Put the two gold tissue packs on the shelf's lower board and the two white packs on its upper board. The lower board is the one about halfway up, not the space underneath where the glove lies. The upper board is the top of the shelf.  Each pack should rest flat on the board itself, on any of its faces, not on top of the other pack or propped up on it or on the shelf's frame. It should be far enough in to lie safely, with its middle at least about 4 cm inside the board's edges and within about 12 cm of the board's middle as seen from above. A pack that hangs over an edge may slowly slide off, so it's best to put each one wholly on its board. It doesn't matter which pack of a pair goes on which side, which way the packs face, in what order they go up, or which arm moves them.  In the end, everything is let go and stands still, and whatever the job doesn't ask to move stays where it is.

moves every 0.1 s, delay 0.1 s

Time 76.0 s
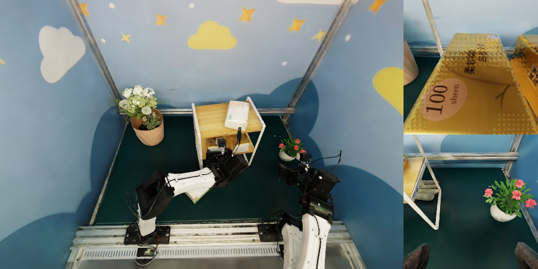C551 R607669344499543590600500501091 L522670368481525595598504519076

L503501501
hold
hold
hold
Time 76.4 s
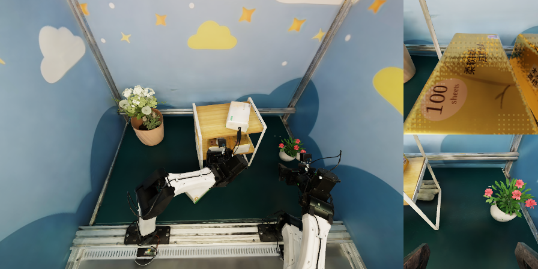C551 R607669344499543590600500501091 L523670368482526595598504518076

hold
hold
L500498500501499500517
L500498500500500500517
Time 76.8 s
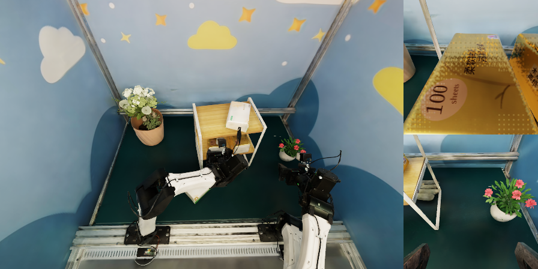C551 R607669344499543590600500501091 L523670368482526595598503518077

L499499500500500500515
hold
hold
hold
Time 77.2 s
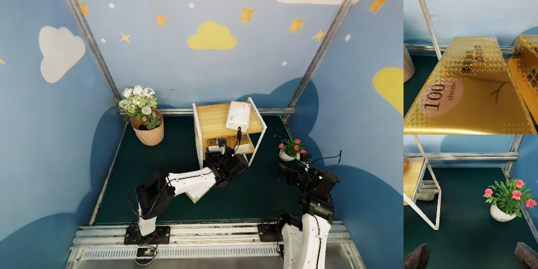C551 R607669344499543590600500501091 L523670368482526595598503518091

L497500490500498501500
L495502481499497502500
L496501471499497502500
L498499465
L505496461500501501500
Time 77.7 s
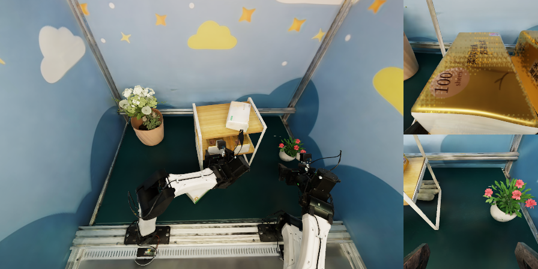C551 R607669344499543590600500501091 L523671362480527594598503520091

L509494461500503500500
L509494463498508499500
L506497464496512499500
L494502470493517500500
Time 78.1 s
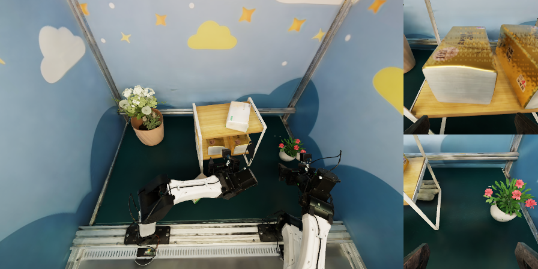C551 R607669344499543590600500501091 L528671351487529595599502512091

L486504474490522500500
L479507476488528500500
L479509477487532500500
L478513475486536501500
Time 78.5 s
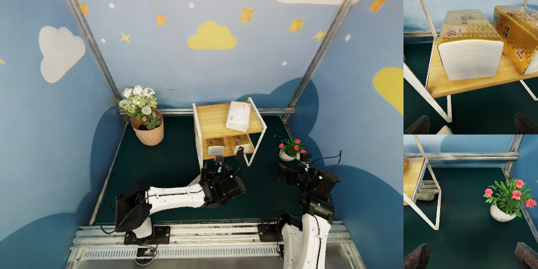C551 R607669344499543590600500501091 L519674343507540591600502491091

L480515473487539502500
L482520468488542502500
L483525464488544502500
L481527463489544501500
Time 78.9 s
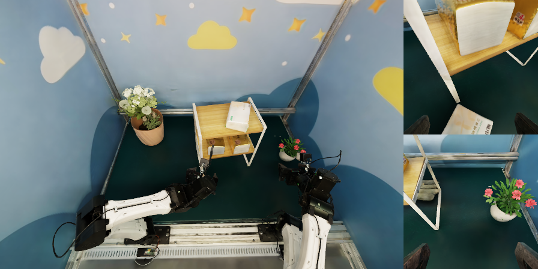C551 R607669344499543590600500501091 L507679336535552578592498460091

L479528463490544500500
L479524466493540498500
L479521467495536497500
L485521474497529497500
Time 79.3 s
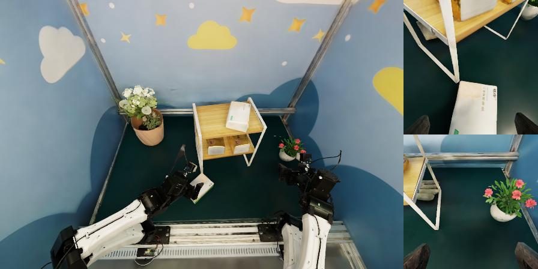C551 R607669344499543590600500501091 L494685332556556561578491438091

L488523480499523497500
L497530482498518499500
L503533483497515500500
L508521486498512499500
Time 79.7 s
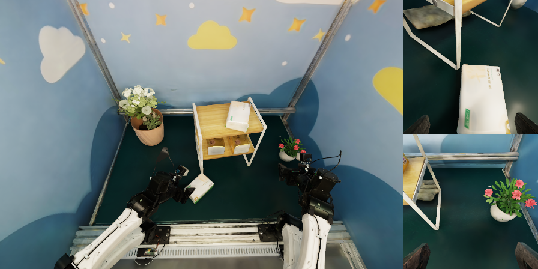C551 R607669344499543590600500501091 L489692329562558553571487431091

L509507491501509498500
L508497496504507497500
L507496497504506497500
L507497497504505497500
